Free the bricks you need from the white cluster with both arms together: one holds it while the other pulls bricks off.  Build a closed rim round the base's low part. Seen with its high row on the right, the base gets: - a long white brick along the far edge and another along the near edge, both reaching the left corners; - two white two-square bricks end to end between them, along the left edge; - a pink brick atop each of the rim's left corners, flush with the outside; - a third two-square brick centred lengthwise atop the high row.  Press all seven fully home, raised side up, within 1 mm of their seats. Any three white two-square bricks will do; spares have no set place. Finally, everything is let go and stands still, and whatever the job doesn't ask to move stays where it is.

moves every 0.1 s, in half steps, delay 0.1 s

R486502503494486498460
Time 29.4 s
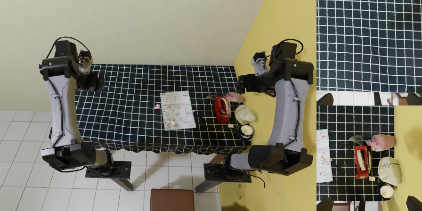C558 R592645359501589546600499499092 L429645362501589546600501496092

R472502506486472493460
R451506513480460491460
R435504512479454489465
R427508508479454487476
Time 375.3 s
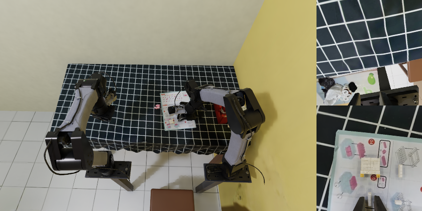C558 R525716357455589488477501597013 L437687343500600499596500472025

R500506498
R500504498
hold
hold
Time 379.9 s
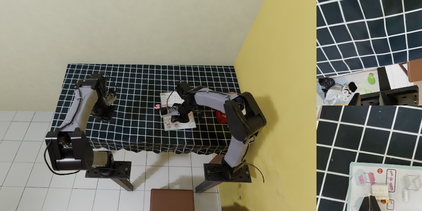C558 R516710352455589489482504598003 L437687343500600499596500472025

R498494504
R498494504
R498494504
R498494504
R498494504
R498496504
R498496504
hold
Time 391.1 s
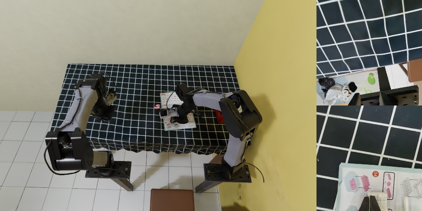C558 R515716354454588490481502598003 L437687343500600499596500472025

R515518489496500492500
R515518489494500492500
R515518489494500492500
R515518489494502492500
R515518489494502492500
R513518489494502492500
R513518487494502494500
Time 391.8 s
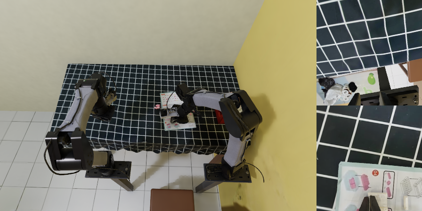C558 R516716354455589490481501598003 L437687343500600499596500472025

R509516484494500496500
R509516484494500496500
R509516484494500496500
R509516484494500496500
R509516484492500496500
R509516484494500496500
R509516484494500496500
R509516484494500496500
R496496498498500506500
R483478509503500514500
R483478509503500514506
R484478507503498514506
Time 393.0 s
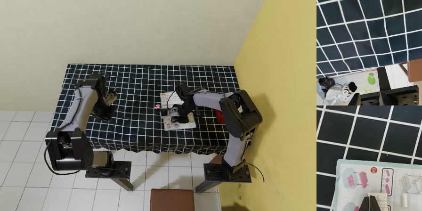C558 R517716354456589491482501598004 L437687343500600499596500472025

R480480505503498514500
R480480505503498512500
R480480503503498512500
R480480503503498512500
R480446503503498512500
R480412503503498512500
R480414503503498512500
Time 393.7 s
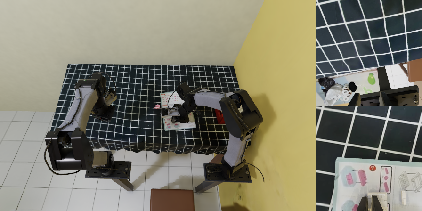C558 R517716354456589490482502598007 L437687343500600499596500472025

R475422511505498514500
R478446507505498514500
R480460503501498512500
R478462505503498512500
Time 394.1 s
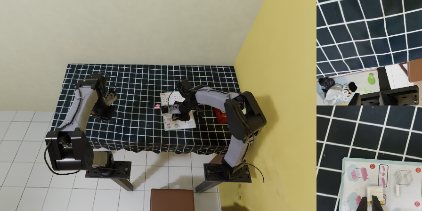C558 R517710355455589491482501598007 L437687343500600499596500472025

R478462507503498514500
R475460509505498514500
R475460509505498514500
R476460507505496514500
R476462507505496514500
R476460507505496514500
R475460509505498514500
R475460509505498514500
R475460509505498514500
R473460508505498514500
R474462506505498514500
R476462507505498514500
R476464507503498514500
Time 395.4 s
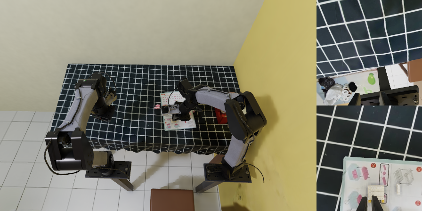C558 R518710354456589491482501598007 L437687343500600499596500472025

R476464507503498514500
R476466507503498514500
R476466507503498514500
R476466507503498514500
R476466507503498512500
R476464507503498514500
R478468505503498512500
R482474501501498510500
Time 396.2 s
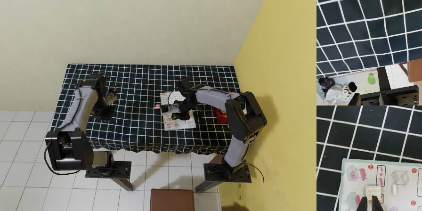C558 R517708355454589492482500598007 L437687343500600499596500472025

R482476501501498510500
R482476501501498510500
R484472507502498508506
R483468515500498506506
R485470523
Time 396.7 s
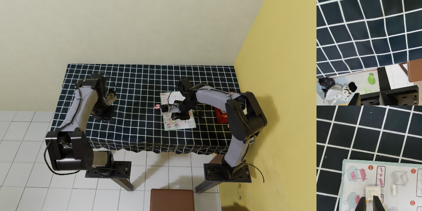C558 R516707355454588492482500598012 L437687343500600499596500472025

R487480525498496504500
R493500520494496500500
R493514518492496498500
R495522516490496497500
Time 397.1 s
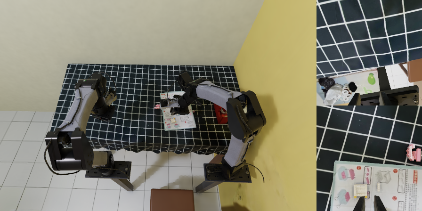C558 R515703360453588494481497598013 L437687343500600499596500472025

R495524516492498498500
R495518512494498498500
R495520510
R495522510
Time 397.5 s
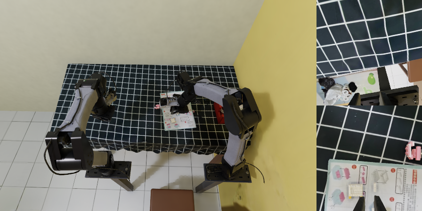C558 R515705363454589492481499598013 L437687343500600499596500472025

R495524510
R495526510
R493526510
R491528512
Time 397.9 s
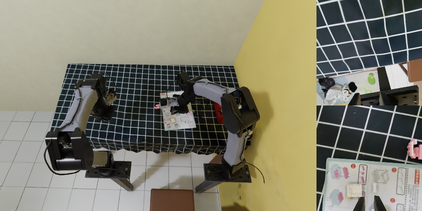C558 R516707363455589490481501598013 L437687343500600499596500472025

R491524512
R491520512
R491516510
R491516510
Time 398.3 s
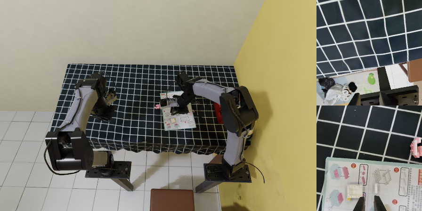C558 R516708363456589489481502598013 L437687343500600499596500472025

R491512510
R491508510
R491508510
R491508510
R491508510
R491508510
R491508510
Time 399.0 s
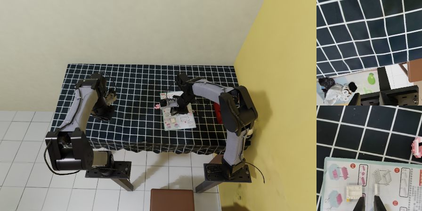C558 R516709363456589489481503598013 L437687343500600499596500472025

R494506508
R494500506
R494496504
R496496504
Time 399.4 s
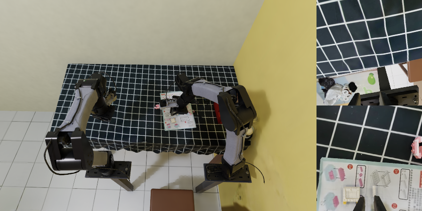C558 R515711364456589489480502598013 L437687343500600499596500472025

R496496502
R496496502
R496496502
R496496502
R496496502
R496496502
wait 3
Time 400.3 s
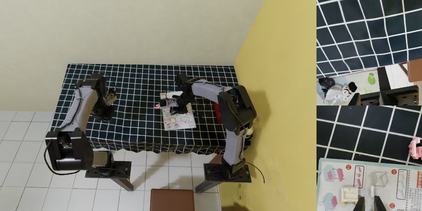C558 R515710364455589490480502598013 L437687343500600499596500472025

hold
R498506500
R498514500
R498518500
R498520500
R500520498
R500522496
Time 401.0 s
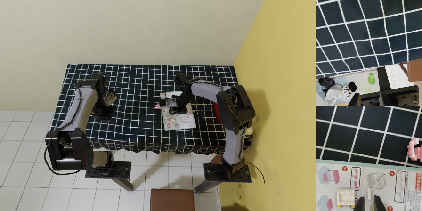C558 R514712365455589490480501598013 L437687343500600499596500472025

R502522494
R502520492
R505520490
R505520488
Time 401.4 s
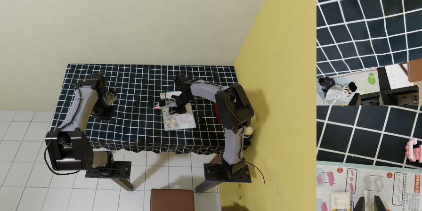C558 R514713366454589491480500598013 L437687343500600499596500472025

R505518486494498498500
R507518484494498498500
R507514484494498498500
R507512484
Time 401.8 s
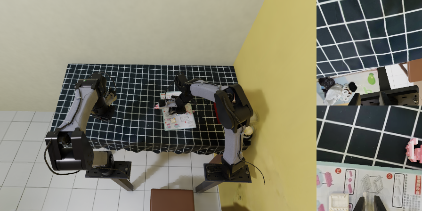C558 R514714366454589491480500598013 L437687343500600499596500472025

R507512486
R507512486
R507512486
R507512486
R507510486
R507510486
R507510486
R507510488
R507510488
R507510488
R507510488
R507510488
R507510488
R504506492
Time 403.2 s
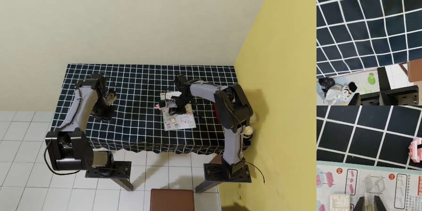C558 R514715366455589490479501598013 L437687343500600499596500472025

R502502496
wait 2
R500502498
R502504498
R502506498
R502508498
R500508498
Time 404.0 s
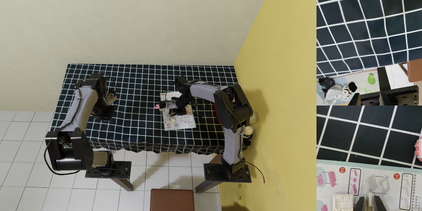C558 R514716365455589489479502598013 L437687343500600499596500472025

R500508500
R500506502
R500504502
hold
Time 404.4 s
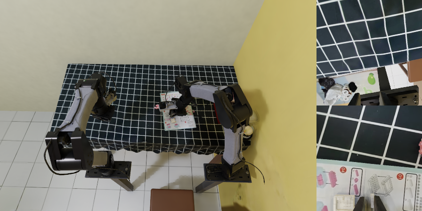C558 R515717364456589488479503598013 L437687343500600499596500472025

hold
hold
hold
R498456502
R500410502
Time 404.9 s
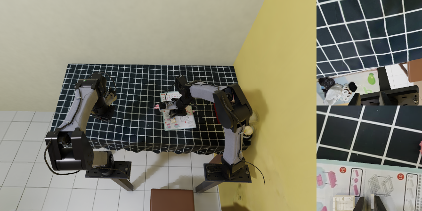C558 R515717364455589488479503598013 L437687343500600499596500472025

R498418506
R498432508
R500460500
R502476496
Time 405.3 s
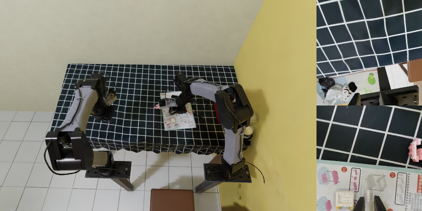C558 R514712365455589488479503598013 L437687343500600499596500472025

R502480498
R502486498
R502486498
R502484498
R500482502
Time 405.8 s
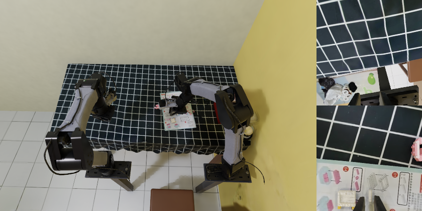C558 R514713365456589487479504598013 L437687343500600499596500472025

R500482502
R500482502
R500482502
R500482502
R500482502
R500482504
R500482504
R500484502
R500484502
R500484502
R500486502
R500486502
R500486502
R500486502
R500486502
R500488502
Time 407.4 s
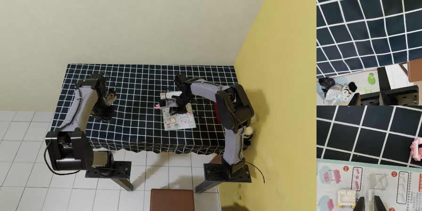C558 R514712365455589488479503598013 L437687343500600499596500472025

R500492500
hold
hold
hold
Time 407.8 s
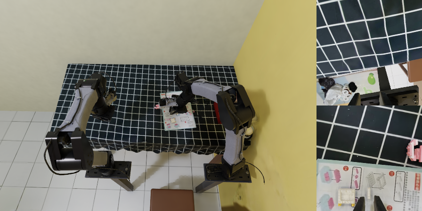C558 R514711365455589489479502598013 L437687343500600499596500472025

R500506498
R500512498
R500516498
R500520498
R498522500
R498522502
R498522504
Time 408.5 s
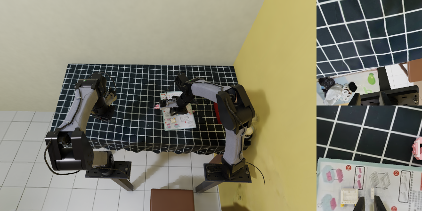C558 R515712364455589488479503598013 L437687343500600499596500472025

R498522504
R498522504
R498522504
R498522504
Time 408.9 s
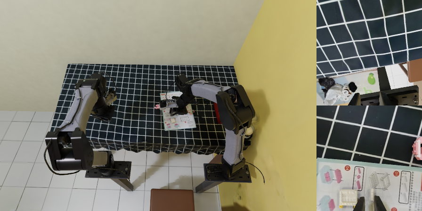C558 R515712364455589489479502598013 L437687343500600499596500472025

R498522502
R498522502
R498522502
R498522502
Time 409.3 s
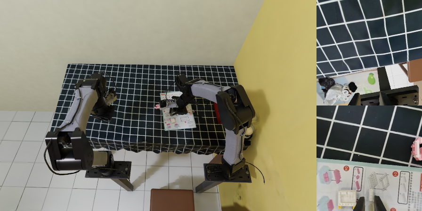C558 R515713364455588489479501598013 L437687343500600499596500472025

R498522500
R498522500
R498522500
R498520500
R498520500
R500520500
R500520500
R500520498
R500520498
R500520500
R500520500
R500520500
R500520500
R500520500
R500520498
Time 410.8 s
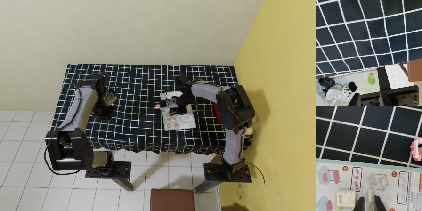C558 R515713365454588490479501598013 L437687343500600499596500472025

R500516498
R500510498
R500506500
R500506498
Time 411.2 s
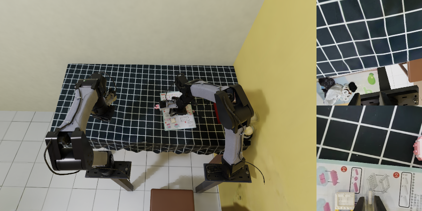C558 R515714365455589489479502598013 L437687343500600499596500472025

R500506498
R500506498
R500508498
R500510498
R500512500
R500512498
R500512498
R498512500
R498512500
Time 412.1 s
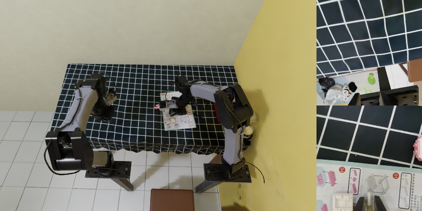C558 R514715365455589489479501598013 L437687343500600499596500472025

R500512498
R500510498
R500508498
R500506498
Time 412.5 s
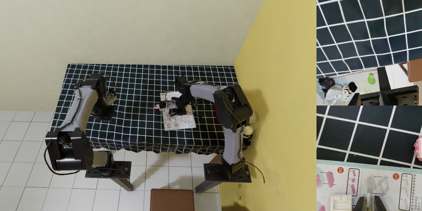C558 R514716365455589489479502598013 L437687343500600499596500472025

R500506498
R500506498
R500506498
R500506498
R500506498
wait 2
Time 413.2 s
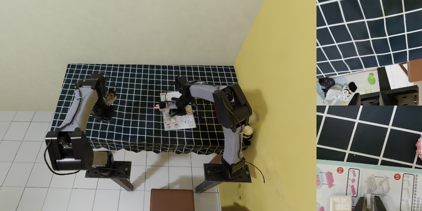C558 R514717365455589489479502598013 L437687343500600499596500472025

hold
hold
R500500500500500500492
R500498500500500500492
hold
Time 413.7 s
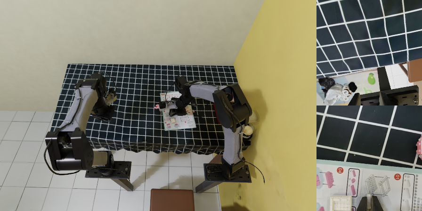C558 R514717365455589488479502598005 L437687343500600499596500472025

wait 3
R500464500
R500430500
R500432492
R503440486
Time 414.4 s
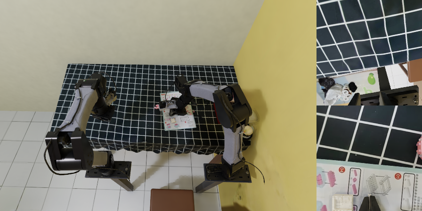C558 R514716365456589488479503598003 L437687343500600499596500472025

R507452478
R509464475
R512474471500504500500
R510476473
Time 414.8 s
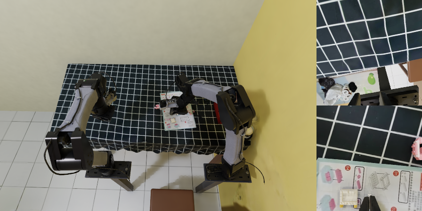C558 R515712363455589488479502598003 L437687343500600499596500472025

R507474478
R503472488506504502500
R500470496506504504500
R496470500506504504500
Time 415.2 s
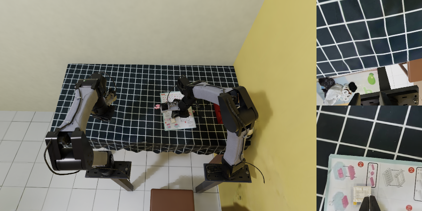C558 R517713359456589486479505598003 L437687343500600499596500472025

R496470502506504504500
R496470502506504504500
R496470502506504504500
R496470504506504504500
R496470504506504504500
R496474504506504502500
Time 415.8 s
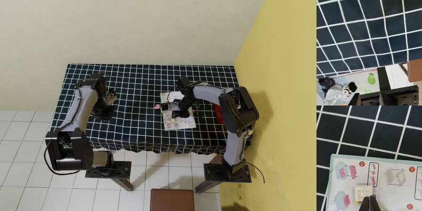C558 R517712359456589487480504598003 L437687343500600499596500472025

R496480502
R496482502
R496482502
R498482502
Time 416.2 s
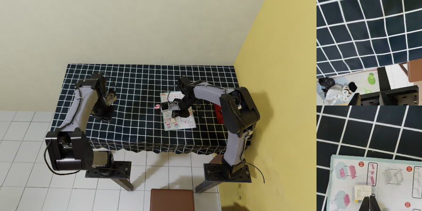C558 R517711359456589488481504598003 L437687343500600499596500472025

R496482502
R496482502
R496482502
R496482502
R496482502
R498486500
R498492500
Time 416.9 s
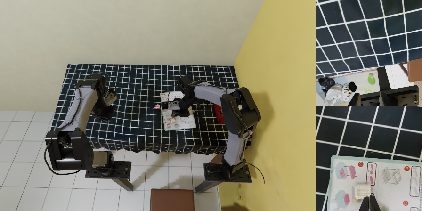C558 R517710360455589489481503598003 L437687343500600499596500472025

hold
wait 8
R500508500
R500514500
R498518500
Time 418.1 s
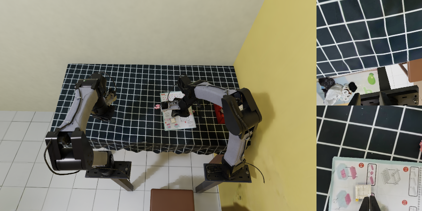C558 R517709359455588489481503598003 L437687343500600499596500472025

R496520502
R496520504
R496522506
R496522506
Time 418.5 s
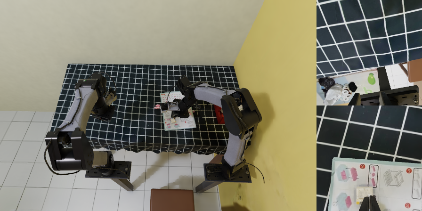C558 R516711359455588490481502598003 L437687343500600499596500472025

R498524504
R500526502
R500528502
R500524502
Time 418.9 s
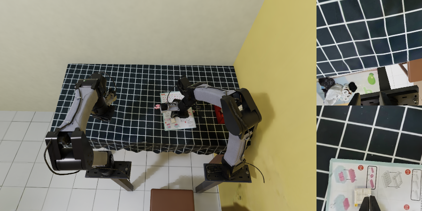C558 R516711359454588491481501598003 L437687343500600499596500472025

R500524502
R500524500
R502524500
R502524500
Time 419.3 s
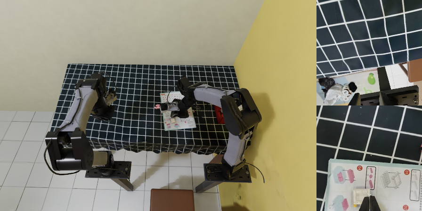C558 R516711359454588491481500598003 L437687343500600499596500472025

R502524500
R502524500
R502524500
R502520500
R502512500
R500504502
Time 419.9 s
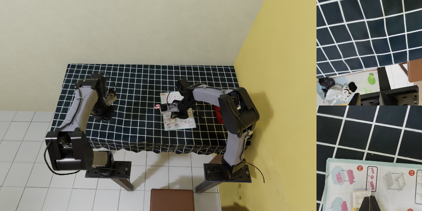C558 R516714359455589490481502598003 L437687343500600499596500472025

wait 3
R500504502
R500504502
R500506502
R500506502
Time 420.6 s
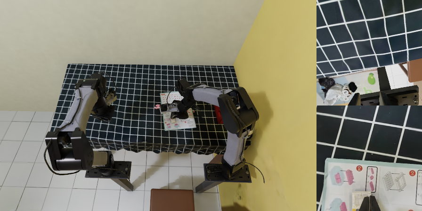C558 R516715359455589489481502598003 L437687343500600499596500472025

R500506502
R500506500
R500506500
R500506498
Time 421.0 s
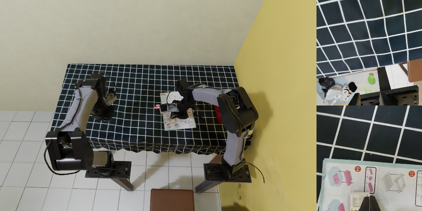C558 R516715360455589490481502598003 L437687343500600499596500472025

R502506498
R502504498
R500504498
R502504498
hold
R502504498
R502504498
R502504498
hold
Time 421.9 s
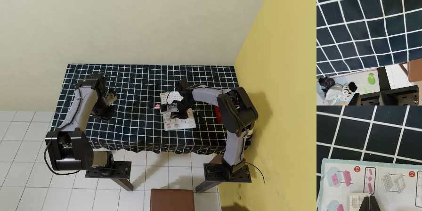C558 R516716360455589490481502598003 L437687343500600499596500472025

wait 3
R502500498
R502502496
R502502496
R504502496
R504502496
R504502494
R504502494
R504502494
R504500496
R504500494
R502498498
